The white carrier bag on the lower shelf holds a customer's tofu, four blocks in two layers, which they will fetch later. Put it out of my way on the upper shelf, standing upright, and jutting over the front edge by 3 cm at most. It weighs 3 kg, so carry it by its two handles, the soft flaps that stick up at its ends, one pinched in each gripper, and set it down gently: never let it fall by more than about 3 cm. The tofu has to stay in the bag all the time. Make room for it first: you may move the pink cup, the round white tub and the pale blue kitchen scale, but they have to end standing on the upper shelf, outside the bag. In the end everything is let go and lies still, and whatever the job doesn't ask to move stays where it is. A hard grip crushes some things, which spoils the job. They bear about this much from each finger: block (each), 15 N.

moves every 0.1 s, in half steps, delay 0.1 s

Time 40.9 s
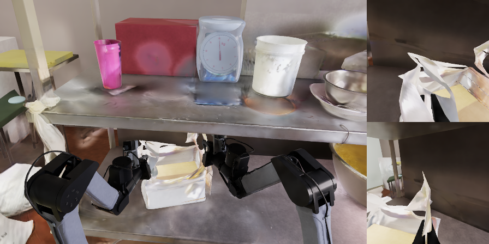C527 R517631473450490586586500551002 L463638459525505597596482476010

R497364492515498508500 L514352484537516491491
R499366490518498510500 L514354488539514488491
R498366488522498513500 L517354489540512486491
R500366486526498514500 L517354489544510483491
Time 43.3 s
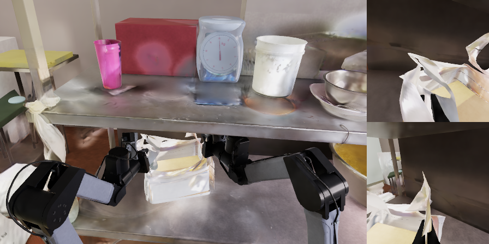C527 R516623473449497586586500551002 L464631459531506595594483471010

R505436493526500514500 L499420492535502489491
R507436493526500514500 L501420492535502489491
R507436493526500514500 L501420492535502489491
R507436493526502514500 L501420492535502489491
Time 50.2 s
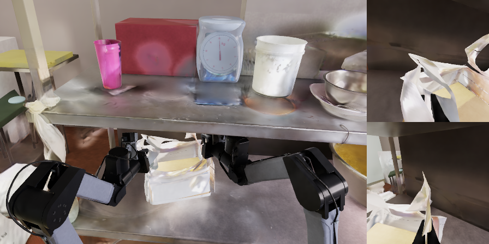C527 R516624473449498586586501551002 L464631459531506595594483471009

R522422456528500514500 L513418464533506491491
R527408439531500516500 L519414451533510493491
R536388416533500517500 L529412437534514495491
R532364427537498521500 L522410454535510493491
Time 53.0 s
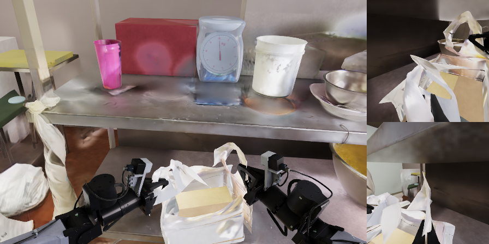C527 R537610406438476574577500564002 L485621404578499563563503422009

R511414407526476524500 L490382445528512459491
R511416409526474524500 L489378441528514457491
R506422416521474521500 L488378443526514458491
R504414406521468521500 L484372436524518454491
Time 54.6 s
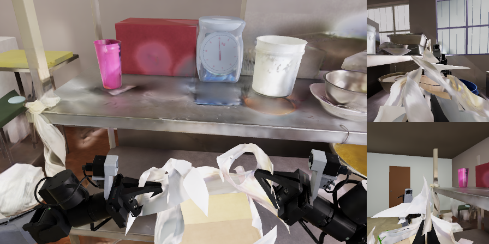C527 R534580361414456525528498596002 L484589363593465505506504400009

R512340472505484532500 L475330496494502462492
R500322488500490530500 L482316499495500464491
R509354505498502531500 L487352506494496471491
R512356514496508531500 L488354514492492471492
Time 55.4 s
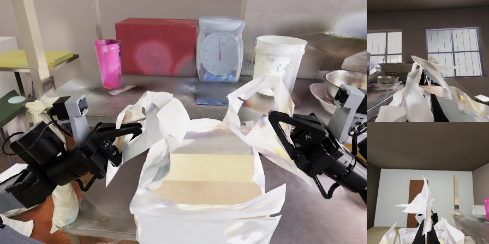C527 R532543349417444502507494600002 L476551357584447494496505400009

R502344566496536529500 L513348559493466479492
R490362580495540523500 L528366567492462485492
R484382599494548517500 L542388581491458491492
R484396610492552515500 L552404593489452496492
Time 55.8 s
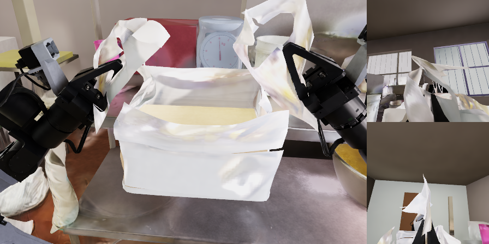C527 R534514354427432506516492598002 L468522361573432503510507401009

R485420615492554511500 L558428609486448500492
R487434617491554509500 L564444620484446502492
R490454625491554507500 L570468631481444507492
R490466627491552505500 L573484641479446511492
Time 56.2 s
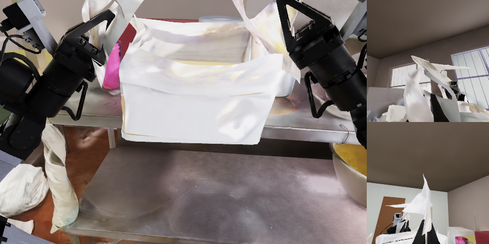C527 R533500367434428521538492592002 L465506369565426518535508407009

R493480600491540505500 L571502625477460511492
R495486600493538505500 L566508632477460509492
R499486605493538505500 L561510641477458507492
R501488603495536505500 L552506636479460505492
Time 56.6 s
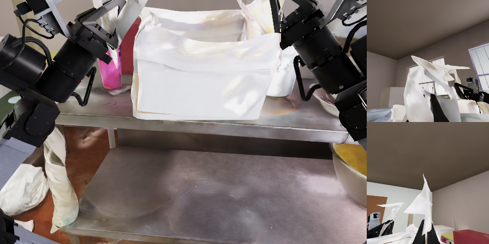C527 R533496380439428534554494584002 L468503379562428531552508415009

R499492605495534505500 L545506643480460503492
R502496607495534505500 L538510650478458503492
R505492604495532505500 L536512650478460503492
R506496608495532505500 L530512649480462501492
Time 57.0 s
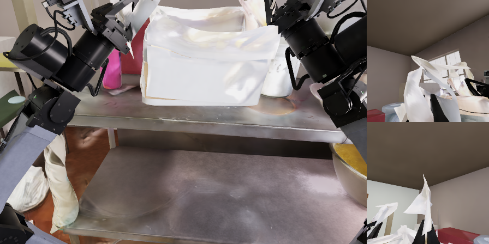C527 R534495394444430544567494574002 L472502393558432544566508425009

R507502614495532505500 L522512648482462499492
R508504608495530505500 L514512639483466496492
R508508608497528505500 L510512638485466496492
R512508609497528507500 L504508635487468494492
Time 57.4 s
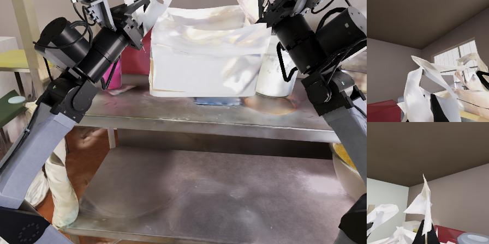C527 R534496408449432552575494565002 L475504408555438556576507435009

R515506601497526507500 L498500622491470493492
R513506601499524508500 L497498616495472491492
R517506603501524508500 L496496612497474490492
R520502594503522510500 L495490602501476490492
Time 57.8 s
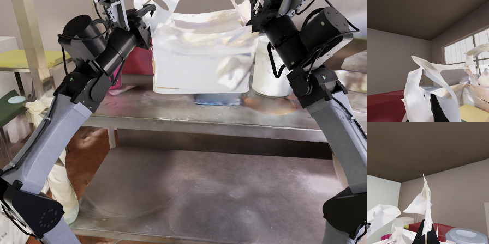C527 R534499422453435559581494558002 L477508425550445567582506444009

R520514582499520508500 L493502590499480492492
R522524566497516507500 L489512576497480492492
R523538545492514503500 L488526558495484495492
R522552537488512502500 L491538546493486497492
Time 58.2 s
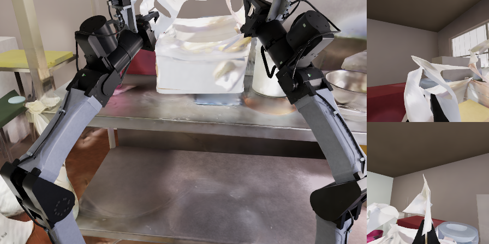C527 R534505436455440566585494553002 L478513437547453575586505449009

R527540516490512503500 L494546543492488499492
R539514492497512507500 L489540532492488499492
R547490475503512510500 L485516508497490496492
R540504486497512507500 L486516502495492497492
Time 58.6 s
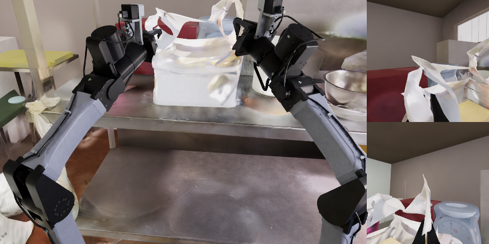C527 R531518442452452573585495553002 L479524444546464581588504452009

R534504497497512507500 L494518511495492497492
R527516508493512505500 L499532522492492499492
R524526515490512503500 L502542528488492502492
R523534517488512502500 L505550534484492502492
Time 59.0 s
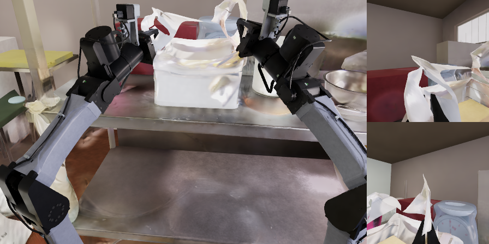C527 R533518439452452573585495553002 L477524441546463581588504452009

R520534523488512502500 L508550537484492502492
R517540530488512502500 L510556543484492502492
R515546534486512502500 L511562545484492504492
R513550536486512502500 L511568547484492504492
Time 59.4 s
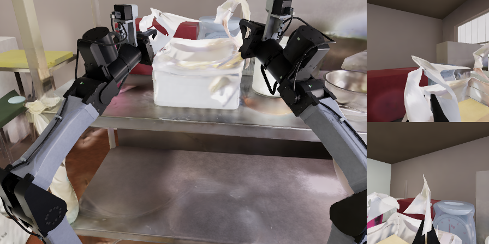C527 R534518437452452573585495552002 L476524439546463581588504452009

R512556541484512500500 L514572551482492505492
R508560543484512500500 L516578554481492505492
R507562547482512499500 L517580558479492507492
R505562550480512499500 L519580560477492507492
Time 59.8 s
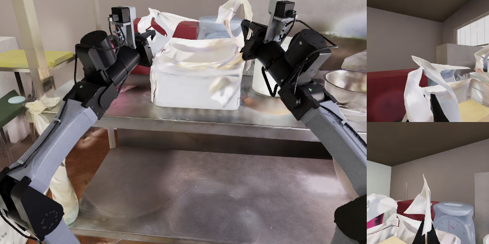C527 R535518436453449572585496552002 L475524438545460580588504452009

R504562552479512497500 L519578562475492508492
R504562552479512497500 L519580562475492508492
R504562552477512497500 L519580562475492508492
R504562552477512495500 L519578562475492508492
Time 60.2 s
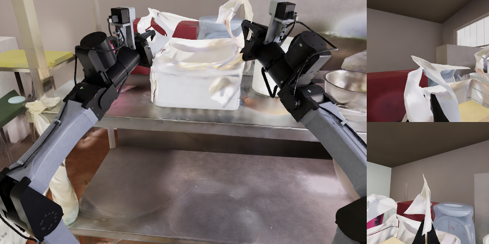C527 R535518436454448572585496552002 L475524438545459579588504452009

R502562552477512495500 L519576560475492510492
R499560551477510495500 L518574556473492512492
R493558550479506493500 L520574554473494512492
R489558548479504493500 L520572552473496512492
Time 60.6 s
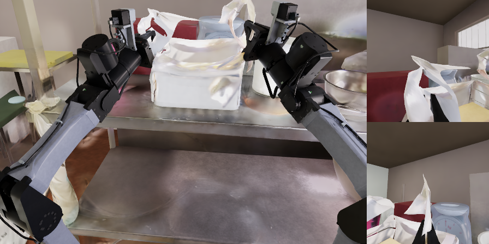C527 R537518436457447573587497549002 L475525438543458580588502453009

R484556545478502491500 L519570550476496514492
R484556543478502491500 L519564546478498513492
R482554543478502491500 L516560540477498511492
R482554541480502491500 L513550530481498511492
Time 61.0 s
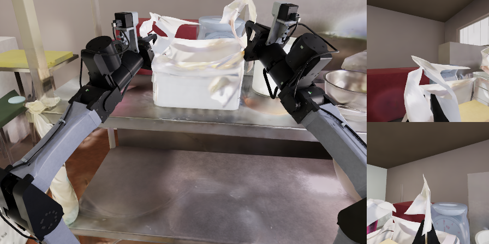C527 R538519436458447573587498549002 L476527441543460581589502454009

R483550539480500491500 L507536519487498508492
R483544535483500492500 L501520510493498505492
R486534526487500494500 L501510504
R488522518491500495500 L499506504
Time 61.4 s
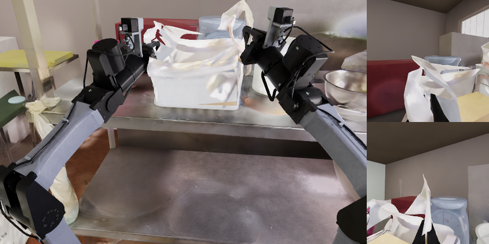C527 R537523440457453577588499548002 L478533444544468584589502454009

R495510507
hold
R499494494
R501492494
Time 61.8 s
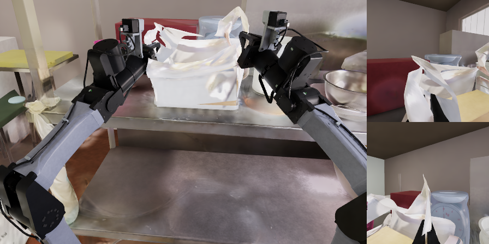C527 R536526442456457579588499548002 L478533444544469584589502454009

R501492494
R501492494
R501492494
R501492494
R501492494502498502540 L500498498500500500540
R501492496502500502540 L500498500500500500540
R501492496502500502540 L500498498500500500535
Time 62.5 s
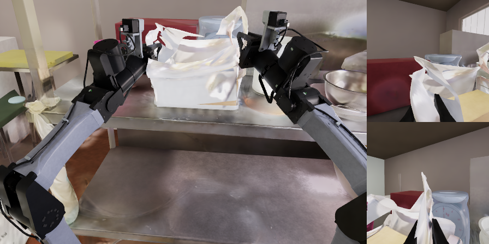C527 R536526442456457579588499548028 L478534445544469584589503455032

R501492496502500502516 L502496498500502500509
R501492496502500502508 L501494494502502498505
R501492496 L501492494
R501494496 L499492494
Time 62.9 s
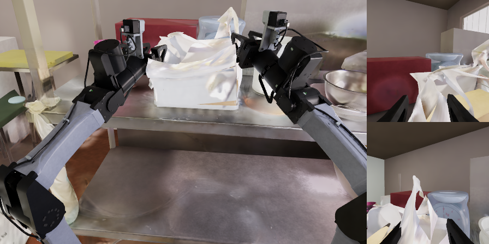C527 R536526442457457579588499548055 L478534445543470585590503456054

R503492495 L499492494
R511494478500500500500 L491492477500502500500
R520494461 L480492459
R533494435495500497500 L466494434496502503500
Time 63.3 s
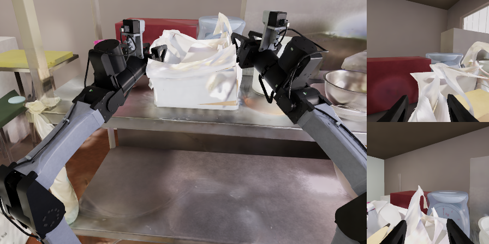C527 R536526442457456579588499548055 L478535445543470585590503456054

R542498415491500495500 L455492412494502503500
R534506430491500495500 L462494421494502503500
R531520437487500492500 L463502425493502505500
R525538450480500489500 L466516432487502506500
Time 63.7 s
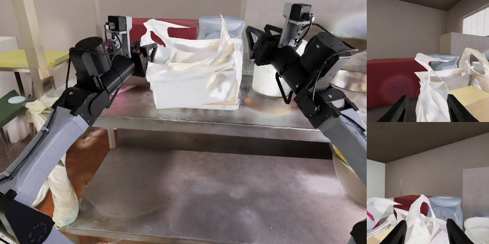C527 R543520428458453577588499547055 L471531433543470585590503456054

R512550472478500487500 L476520449487502508500
R515548467478500487500 L473514441489502506500
R515544465480500489500 L471506438491502505500
R515542465480500489500 L468500436492502503500
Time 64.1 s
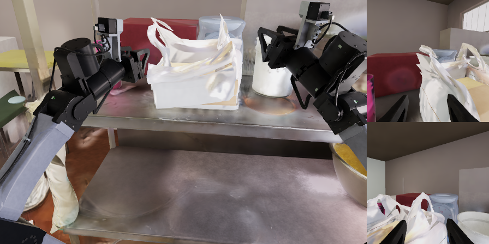C527 R548520419457457579588499547055 L467534427544477587590503456054

R510538474482500490500 L473492443
R505538479482498490500 L476492449498502500500
R502536486484498490500 L479496457
R502532484487498492500 L482498460496502503500
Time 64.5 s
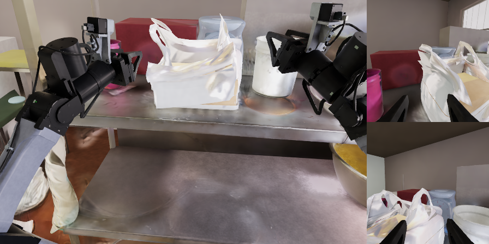C527 R551522414456461581588499547055 L464533420544480588590503456054

R505522479489498494500 L484496462
R506516475491498495500 L484492462
R506514475491498495500 L484492462
R506514475493498495500 L485490464
